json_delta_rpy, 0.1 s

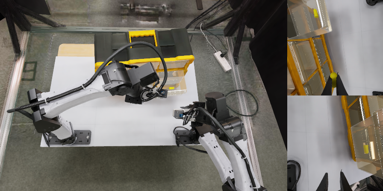R 96 -217 158, 42 50 -76, 89 -7 45, 17. L 145 -29 240, 21 -29 -93, -95 15 -26, 5. Camera -127 1 934, 35 -5 -93, -1 -100 5

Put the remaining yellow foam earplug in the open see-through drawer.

{"left": {"position": {"x": 5.3, "y": -12.4, "z": 5.1}, "rotation": {"roll": -1.6, "pitch": 0.5, "yaw": 1.4}, "grip": 0.05}}
